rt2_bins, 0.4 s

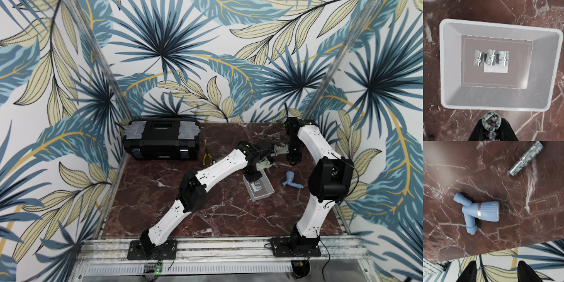R 355 -357 142, -9 -25 -96, 94 -35 0, 38. L 277 -138 128, 3 -25 -97, -94 -34 6, 16. Camera -91 64 896, 61 -2 -79, -2 -100 1

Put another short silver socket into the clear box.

0 128 128 128 128 128 128 148 120 101 107 115 127 129 254
